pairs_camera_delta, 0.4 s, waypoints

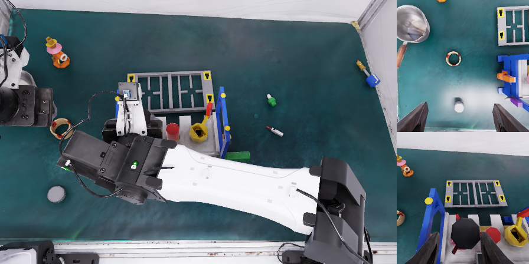R -122 -23 598, -8 -53 85, 100 -1 9, 52. L -320 -40 560, -5 4 100, 100 1 5, 75. Camera 724, 5 -44 -90

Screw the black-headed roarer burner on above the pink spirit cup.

R: position x=+4 y=-23 z=-21 rotation rx=-9.4 ry=+4.4 rz=-18.0 grip=+1 | L: position x=+0 y=+0 z=+0 grip=+1
